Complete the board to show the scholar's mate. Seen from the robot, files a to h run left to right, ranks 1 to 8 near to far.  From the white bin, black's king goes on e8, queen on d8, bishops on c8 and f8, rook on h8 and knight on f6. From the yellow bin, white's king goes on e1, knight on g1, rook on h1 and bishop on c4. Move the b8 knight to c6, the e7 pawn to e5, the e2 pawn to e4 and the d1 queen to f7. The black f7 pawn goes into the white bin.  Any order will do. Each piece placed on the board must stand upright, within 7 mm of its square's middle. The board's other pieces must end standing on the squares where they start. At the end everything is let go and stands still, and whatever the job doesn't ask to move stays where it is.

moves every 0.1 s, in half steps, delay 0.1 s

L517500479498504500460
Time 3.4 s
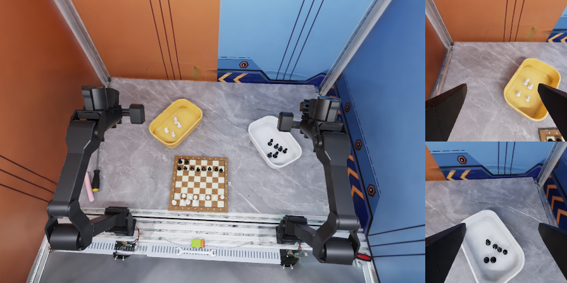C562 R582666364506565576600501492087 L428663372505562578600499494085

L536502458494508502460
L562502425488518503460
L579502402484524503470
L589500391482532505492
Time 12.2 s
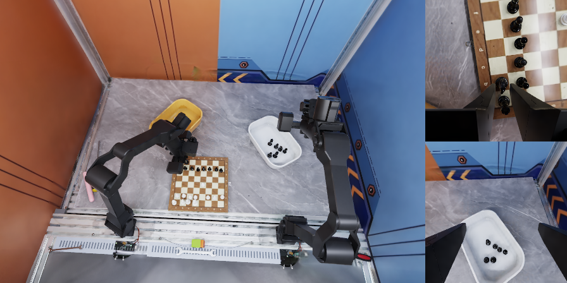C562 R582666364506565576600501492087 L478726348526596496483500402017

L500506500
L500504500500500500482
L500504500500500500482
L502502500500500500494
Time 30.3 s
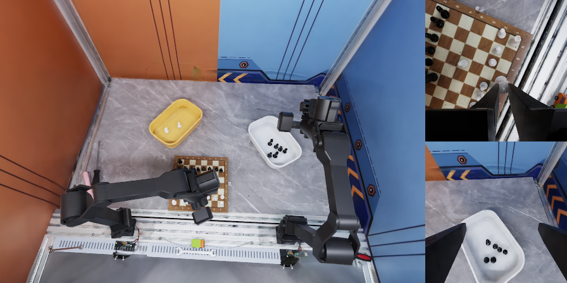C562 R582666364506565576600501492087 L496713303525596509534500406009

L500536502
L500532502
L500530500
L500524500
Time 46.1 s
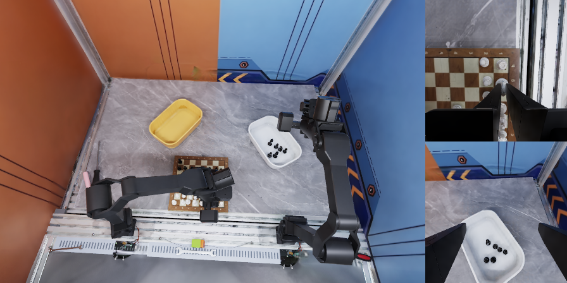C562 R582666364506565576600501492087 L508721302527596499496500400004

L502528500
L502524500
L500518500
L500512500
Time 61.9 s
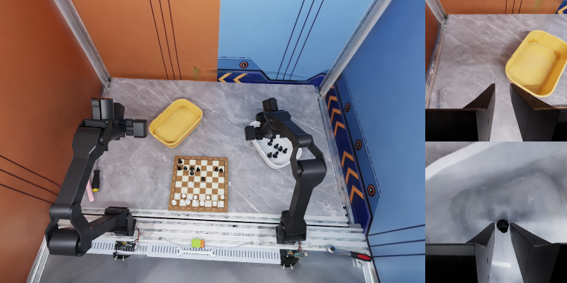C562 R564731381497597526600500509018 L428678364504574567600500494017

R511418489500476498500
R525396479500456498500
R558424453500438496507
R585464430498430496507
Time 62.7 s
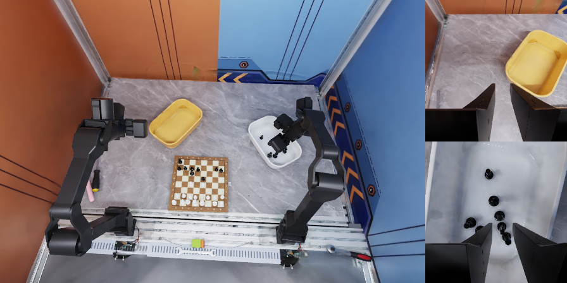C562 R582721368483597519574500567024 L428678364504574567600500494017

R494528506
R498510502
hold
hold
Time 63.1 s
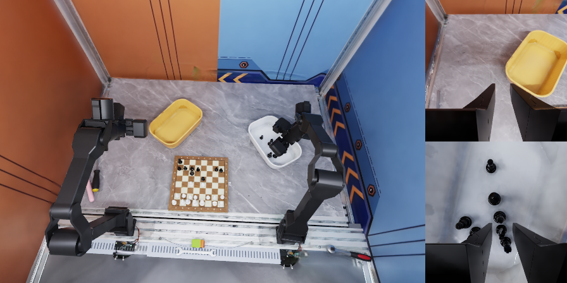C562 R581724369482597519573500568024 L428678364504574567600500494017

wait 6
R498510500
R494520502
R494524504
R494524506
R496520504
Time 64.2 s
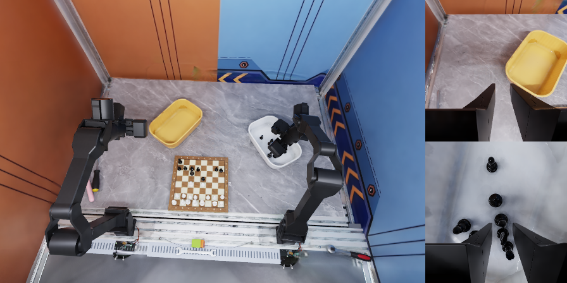C562 R580728369482597518573500568024 L428678364504574567600500494017

R496516502
R496508502
R500504502
R500504500500500500483
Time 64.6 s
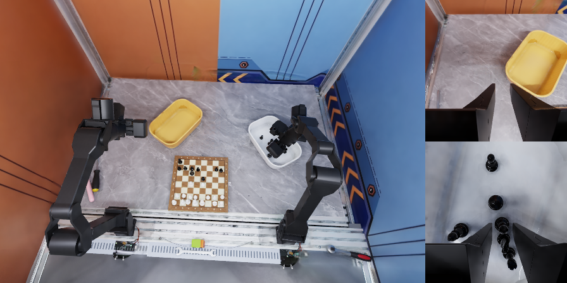C562 R579731370482597518573500568024 L428678364504574567600500494017

R500504502500500500483
R500502500500500500495
hold
hold
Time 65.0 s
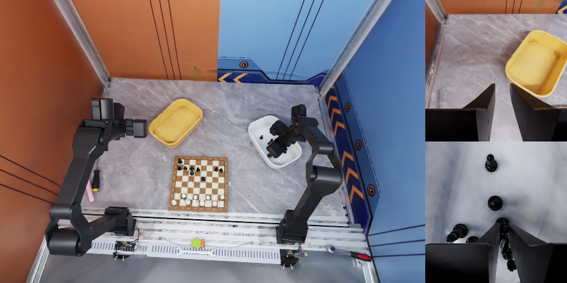C562 R579731370482597519573500568008 L428678364504574567600500494017

hold
R500472500
R500444500
R482404495502492500500
R463380490502484500500
R423394482500474500500
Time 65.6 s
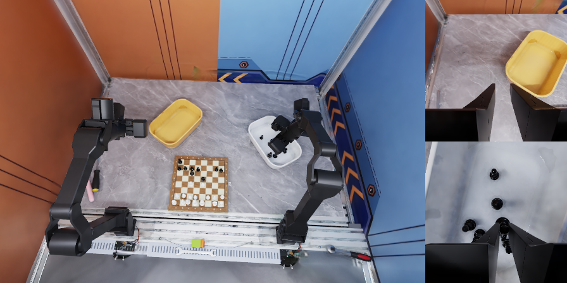C562 R576714369482597518570500571008 L428678364504574567600500494017

R391422473500470500500
R366458467500466500500
R362478467500464500500
R360492467500462500500
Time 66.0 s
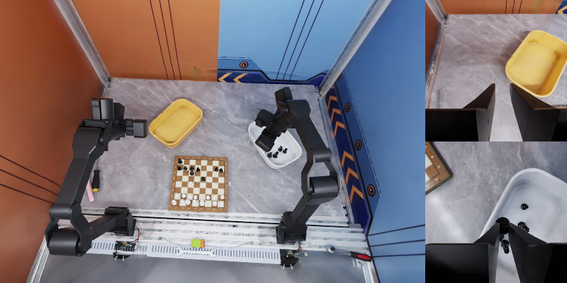C562 R552704364478597513551500586008 L428678364504574567600500494017

R358496467500462502500
R358498469500462502500
R360498469500460500500
R360498467500462500500
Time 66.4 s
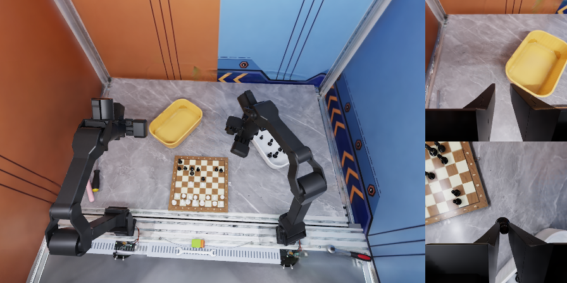C562 R523704358475597506526500597008 L428678364504574567600500494017

R360498465500462500500
R360508467502466500500
R362516467502468500500
R383546474500474500500
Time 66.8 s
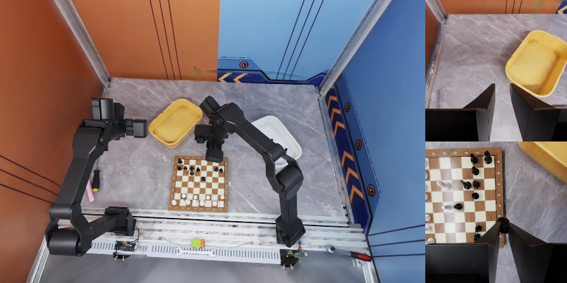C562 R495706351474597501501500600008 L428678364504574567600500494017

R403570481500478500500
R449574490500486500500
R480562497500494502500
R498532502
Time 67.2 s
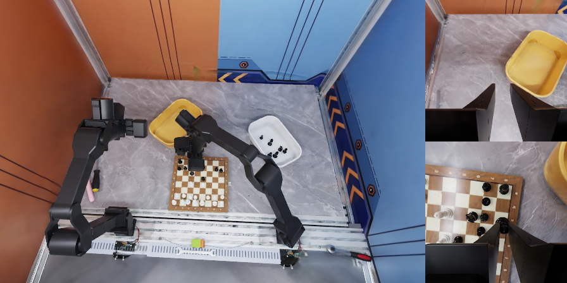C562 R483720348475597497491500600008 L428678364504574567600500494017

R500510502
hold
hold
hold
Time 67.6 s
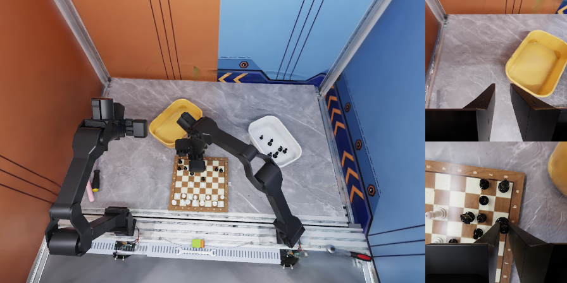C562 R483721349474597497491500600008 L428678364504574567600500494017

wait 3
R500510500
R498522500
R498528498
R500528498
R500524498
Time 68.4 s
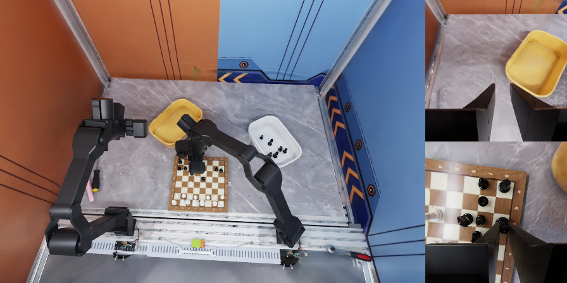C562 R483725348474597498491500600008 L428678364504574567600500494017

R500520498
R500512498
R502506500
R500504500500500498514
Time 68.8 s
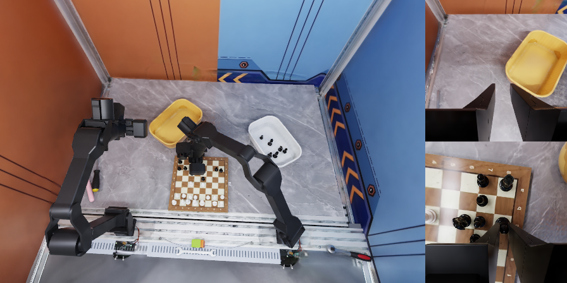C562 R483727348474597498491500600008 L428678364504574567600500494017

R500504498500498498514
R500504500500500500509
hold
hold
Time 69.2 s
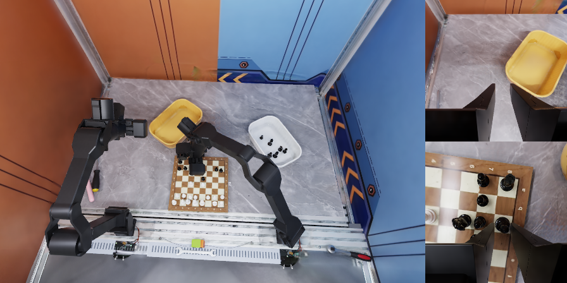C562 R483728348474597498491500600022 L428678364504574567600500494017

hold
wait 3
R502472500
R506448498500502500500
R546434502500514500500
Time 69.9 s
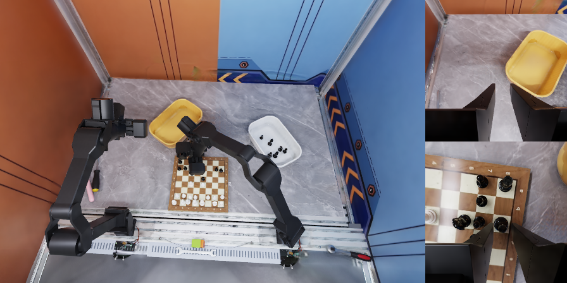C562 R484723348475597498491500600022 L428678364504574567600500494017

R592436505500526498500
R623460514500536500500
R633482511500540500500
R637498511498544500500
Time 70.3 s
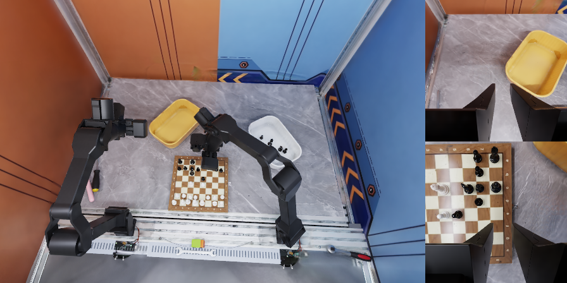C562 R505714350475597503513500599022 L428678364504574567600500494017

R639500513498546500500
R639504511500548498500
R639504513500550500500
R637502511500550500500
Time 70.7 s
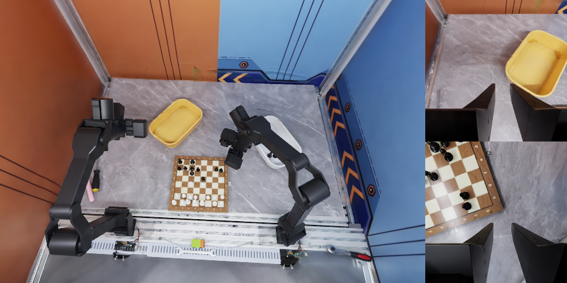C562 R533714352478597511545500589022 L428678364504574567600500494017

R641502513500550500500
R639504511500546500500
R639504511500542500500
R631514514500536500500
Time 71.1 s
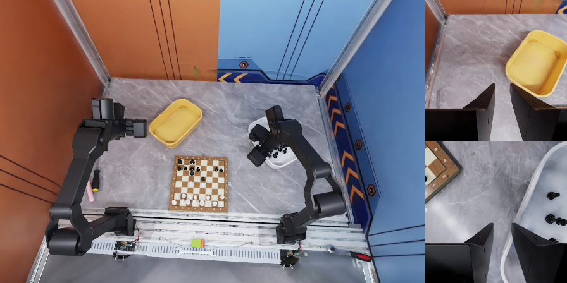C562 R561714354482597518572500569022 L428678364504574567600500494017

R623520516500530500500
R575534514500518500500
R535542512500510500500
R506528506
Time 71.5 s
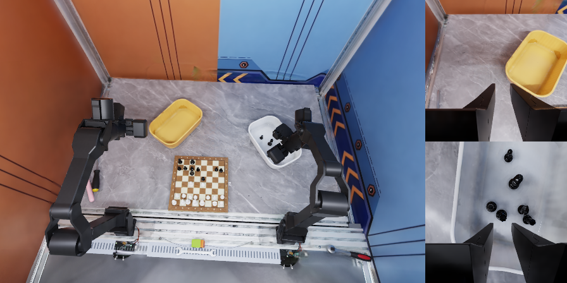C562 R577720357485597521581500559022 L428678364504574567600500494017

R502510502
hold
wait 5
R498510504
R498520504
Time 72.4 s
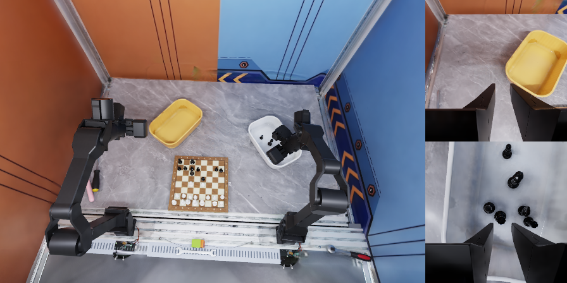C562 R578721357485597521582500558022 L428678364504574567600500494017

R496524504
R498522504
R498520504
R498516504
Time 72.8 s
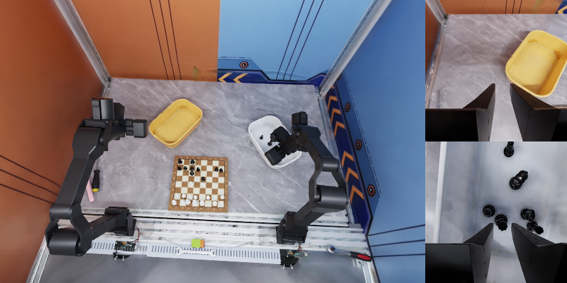C562 R577726358485597521581500558022 L428678364504574567600500494017

R498510502
R500504502
R500504500500500500486
R500504500498500500486
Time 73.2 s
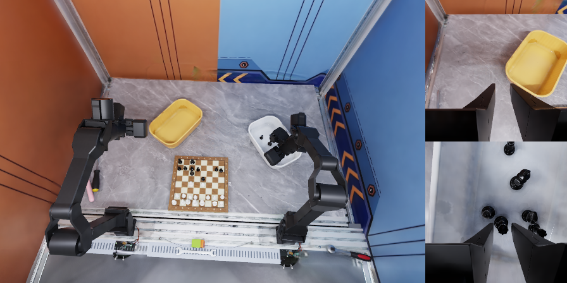C562 R577727358485597521582500558011 L428678364504574567600500494017

hold
hold
hold
hold
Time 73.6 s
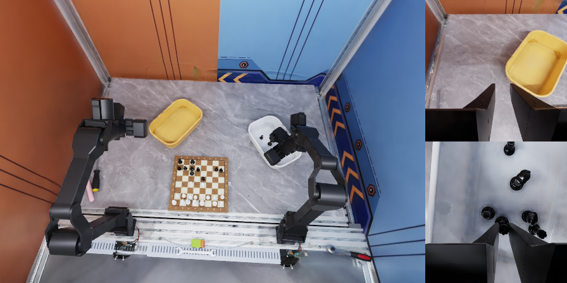C562 R577727358485597521581501558009 L428678364504574567600500494017

hold
R500472500
R500442498
R482402497502490500500
R461380490500482500500
R419394488502474500500
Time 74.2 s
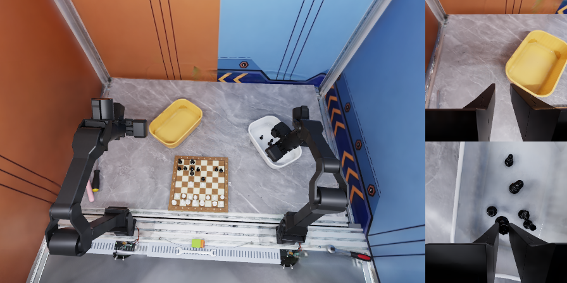C562 R573711358484597519578501562009 L428678364504574567600500494017

R385422486502470500500
R363460483500466500500
R359478481500464500500
R357494481500462500500
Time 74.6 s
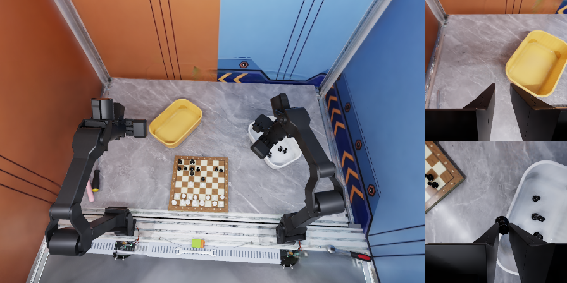C562 R548700355480597515561501579009 L428678364504574567600500494017

R355496481502462500500
R355496481500462500500
R355496483500464500500
R357500483502466502500
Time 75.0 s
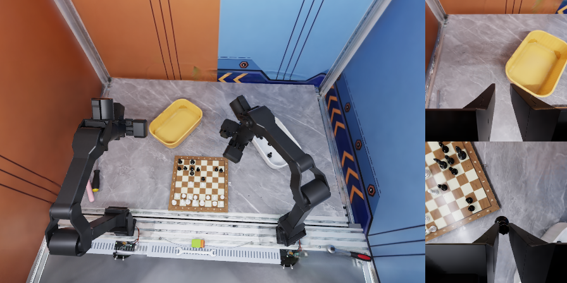C562 R519700352477597509538500592009 L428678364504574567600500494017

R357506481502468502500
R371532484500472500500
R385554488500476500500
R436562495500486500500
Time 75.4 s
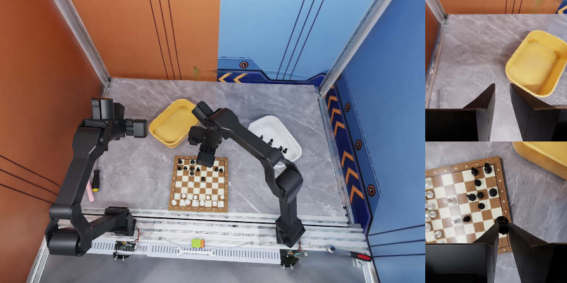C562 R492707348475597504519501598009 L428678364504574567600500494017

R474558499500494500500
R498532502
R500510500
hold
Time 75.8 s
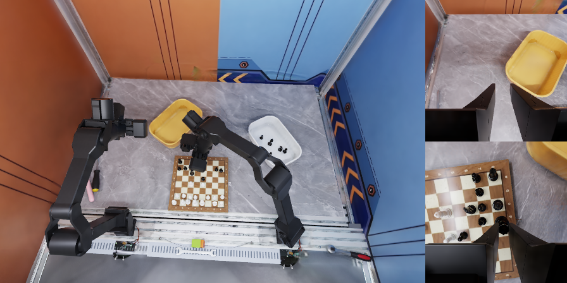C562 R489715348476597503517501599009 L428678364504574567600500494017

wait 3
R498514500
R498530500
R498538498
R498536500
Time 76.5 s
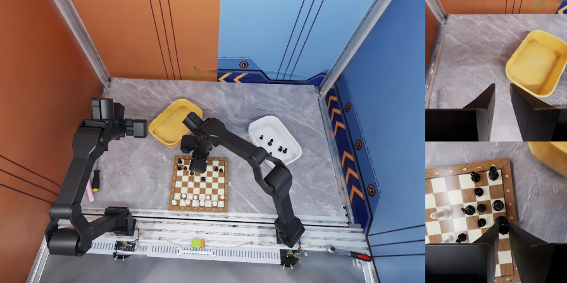C562 R489719348475597504517501599009 L428678364504574567600500494017

R500530498
R500524500
R500516500
R500510500
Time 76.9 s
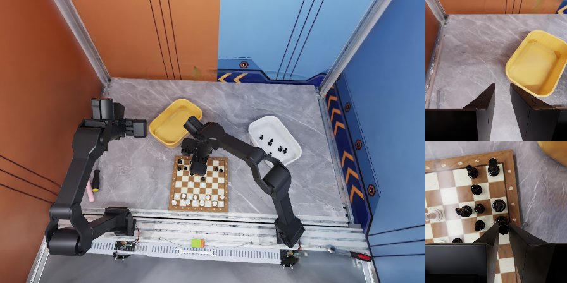C562 R489724348475597504517500599009 L428678364504574567600500494017

R500506500500500500514
R500504500500500500514
R500502500500500500509
hold
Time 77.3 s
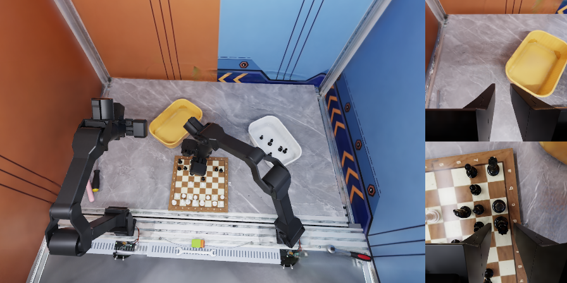C562 R489724348475597504517500599020 L428678364504574567600500494017

hold
hold
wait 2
R502474498
R502446498
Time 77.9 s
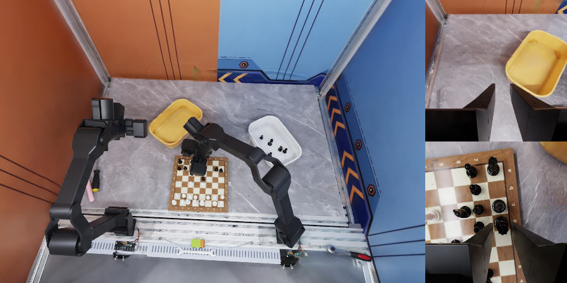C562 R489724348475597504517500599022 L428678364504574567600500494017

R516404499500508502500
R530380499500516500500
R568392501500526500500
R602414501500532500500
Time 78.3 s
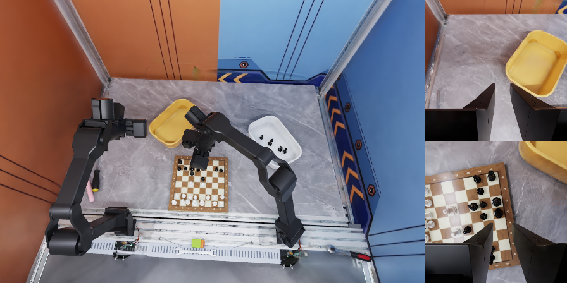C562 R495702348475597506525500597022 L428678364504574567600500494017

R628454506500536500500
R638478505500538500500
R642496503498538500500
R640500505500540500500
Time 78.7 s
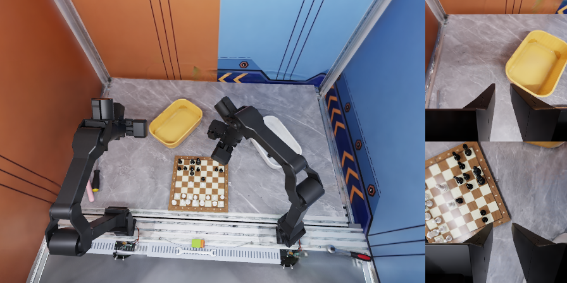C562 R522696349478597513550500587022 L428678364504574567600500494017

R640502505500542500500
R640502505498540500500
R641508507500540500500
R641516507500538500500
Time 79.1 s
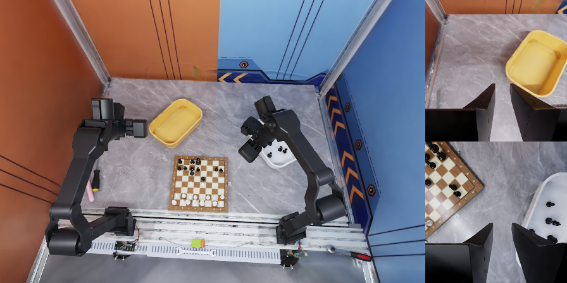C562 R551696350482597518572500569022 L428678364504574567600500494017

R623550514500534500500
R607576525500532500500
R562604529500526500500
R524614531500520500500
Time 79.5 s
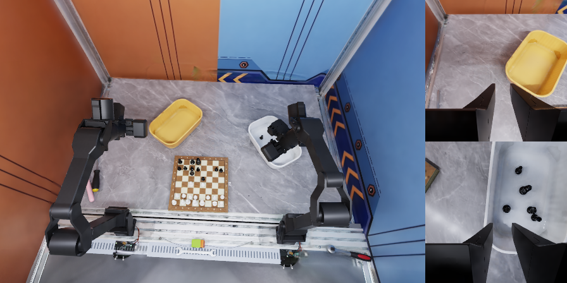C562 R572709354487597522586500551022 L428678364504574567600500494017

R499594524500510500500
R495566518
R496532510
R498510502
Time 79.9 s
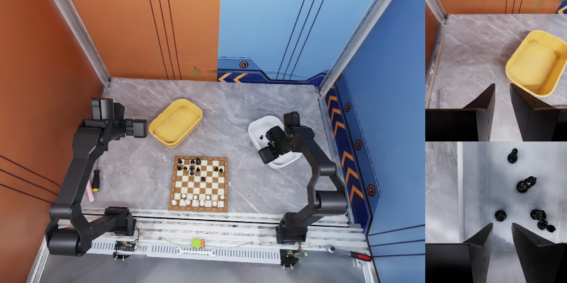C562 R571724357488597523588500548022 L428678364504574567600500494017

hold
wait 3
R498508504
R498520506
R496524506
